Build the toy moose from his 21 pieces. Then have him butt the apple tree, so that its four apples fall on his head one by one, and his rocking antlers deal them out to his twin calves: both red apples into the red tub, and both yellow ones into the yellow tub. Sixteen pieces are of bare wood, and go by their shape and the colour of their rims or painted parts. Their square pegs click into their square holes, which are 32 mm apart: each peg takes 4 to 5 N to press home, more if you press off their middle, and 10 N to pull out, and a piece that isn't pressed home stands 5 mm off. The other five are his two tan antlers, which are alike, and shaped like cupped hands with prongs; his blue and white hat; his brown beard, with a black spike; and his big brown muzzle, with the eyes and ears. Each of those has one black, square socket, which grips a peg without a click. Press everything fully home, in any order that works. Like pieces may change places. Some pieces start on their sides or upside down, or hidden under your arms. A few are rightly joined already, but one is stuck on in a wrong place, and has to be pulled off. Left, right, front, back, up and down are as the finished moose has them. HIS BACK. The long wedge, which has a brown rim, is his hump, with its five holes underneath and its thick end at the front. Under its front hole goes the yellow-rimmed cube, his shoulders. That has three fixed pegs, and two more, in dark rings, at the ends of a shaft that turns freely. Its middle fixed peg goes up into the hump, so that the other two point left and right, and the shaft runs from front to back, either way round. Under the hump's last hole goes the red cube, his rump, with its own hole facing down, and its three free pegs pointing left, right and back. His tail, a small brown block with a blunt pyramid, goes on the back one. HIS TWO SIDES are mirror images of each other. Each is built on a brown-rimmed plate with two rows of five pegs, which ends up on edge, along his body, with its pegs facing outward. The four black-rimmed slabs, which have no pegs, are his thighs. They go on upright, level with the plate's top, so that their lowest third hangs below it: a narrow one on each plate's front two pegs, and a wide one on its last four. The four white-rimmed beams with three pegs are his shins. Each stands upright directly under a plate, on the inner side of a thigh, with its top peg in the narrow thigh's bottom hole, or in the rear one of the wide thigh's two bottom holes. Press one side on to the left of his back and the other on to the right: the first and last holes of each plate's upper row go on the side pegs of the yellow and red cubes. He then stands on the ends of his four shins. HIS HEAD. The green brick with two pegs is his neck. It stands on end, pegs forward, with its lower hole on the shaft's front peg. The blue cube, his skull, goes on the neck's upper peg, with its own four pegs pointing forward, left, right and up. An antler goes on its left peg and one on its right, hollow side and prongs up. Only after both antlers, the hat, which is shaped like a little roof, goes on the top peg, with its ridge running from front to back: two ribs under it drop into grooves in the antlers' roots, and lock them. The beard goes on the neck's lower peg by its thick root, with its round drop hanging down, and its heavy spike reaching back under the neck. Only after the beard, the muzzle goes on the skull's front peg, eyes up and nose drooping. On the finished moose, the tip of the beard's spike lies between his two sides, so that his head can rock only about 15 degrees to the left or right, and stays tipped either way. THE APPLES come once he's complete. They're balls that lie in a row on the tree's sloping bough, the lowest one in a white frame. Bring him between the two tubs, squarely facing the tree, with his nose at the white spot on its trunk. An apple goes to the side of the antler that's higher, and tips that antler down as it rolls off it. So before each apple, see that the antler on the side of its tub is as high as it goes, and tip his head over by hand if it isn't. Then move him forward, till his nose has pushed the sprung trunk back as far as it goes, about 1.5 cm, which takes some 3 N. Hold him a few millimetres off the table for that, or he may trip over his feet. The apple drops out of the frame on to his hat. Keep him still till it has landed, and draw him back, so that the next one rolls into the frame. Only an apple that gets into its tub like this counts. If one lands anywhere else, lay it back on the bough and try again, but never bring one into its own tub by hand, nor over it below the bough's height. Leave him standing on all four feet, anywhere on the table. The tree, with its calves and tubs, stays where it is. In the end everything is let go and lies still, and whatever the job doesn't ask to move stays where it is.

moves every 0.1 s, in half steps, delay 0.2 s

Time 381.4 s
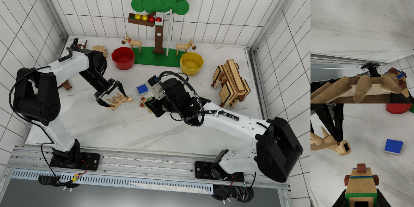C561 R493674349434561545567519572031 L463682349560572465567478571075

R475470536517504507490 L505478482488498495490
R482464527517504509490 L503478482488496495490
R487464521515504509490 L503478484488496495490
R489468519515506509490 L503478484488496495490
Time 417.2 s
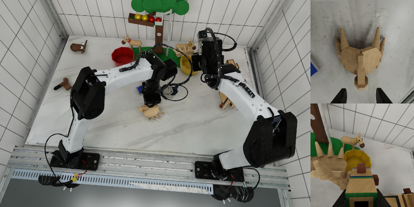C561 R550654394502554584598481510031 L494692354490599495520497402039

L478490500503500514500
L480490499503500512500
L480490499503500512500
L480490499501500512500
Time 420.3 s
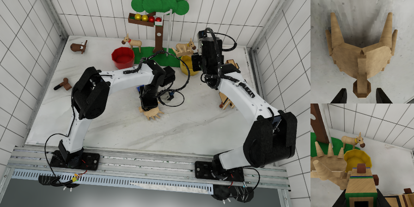C561 R550654394502554584598481510031 L490701353482598496520499402039

L490528501
L490524499
L490518501
L492512501
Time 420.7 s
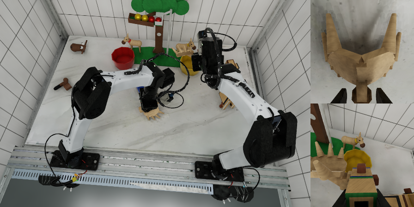C561 R550654394502554584598481510031 L489703353482598496520500402039

L492510499
L490510497
L494508496
L496506494498500502500
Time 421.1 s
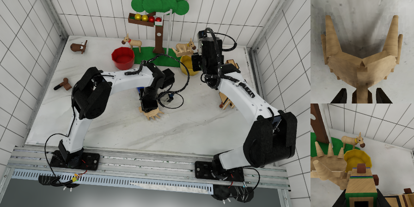C561 R550654394502554584598481510031 L490704353483598496521500402039

L496504496
L496504496
L494504496
L494504496
L494504496
L494504496
L494504496
L494504496
L494504498
L496504498
L498502498
L498502498
hold
L498502498
L498502498
L498502498
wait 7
L498500500500500502461
L498500500500500500461
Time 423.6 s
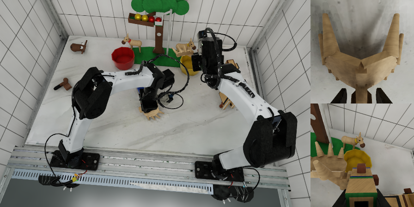C561 R550654394502554584598481510031 L489704353482598496521500402039

L500500500500500500485
L500500500500500500488
L500500500500500500488
L500500500500500500488
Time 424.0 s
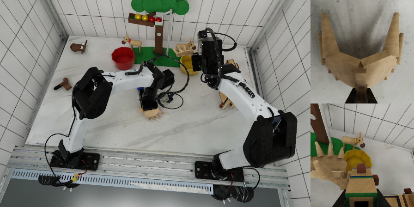C561 R550654394502554584598481510031 L489704353482598495521499402013

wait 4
L500474500
L500448500
L516432501506510502490
L536420505514520499490
L538438501516526499490
L528460494516530501490
L516478495514530503490
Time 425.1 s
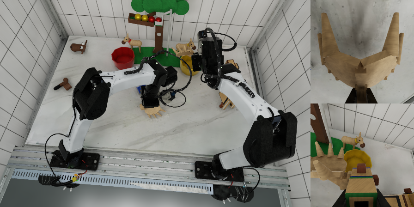C561 R550654394502554584598481510031 L493696353481598500515503401013

L514480499516528501490
L516478501518528499490
L522476500520530497490
R486514497491500515490 L526468502522530494490
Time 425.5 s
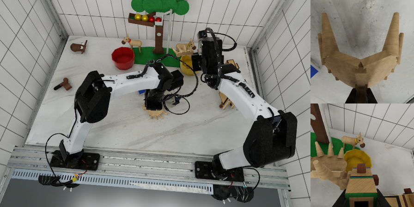C561 R550654394502554584598481510031 L494696350477597507502507400013

R473530494482500527490 L528462504523530492490
R453554485465504549490 L528456504525530490490
R438582476450506562490 L528452504525530490490
R429600461435512571490 L528452504525530490490
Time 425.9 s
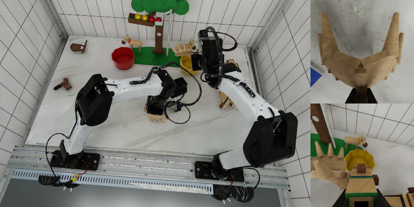C561 R548654393497557582599492510031 L496697348476596516488513402013

R426606447425516576490 L530454504525530490490
R425596435419524576490 L528454502525530490490
R426586427415528574490 L528454500525530490490
R430574419411534569490 L528450500525530490490
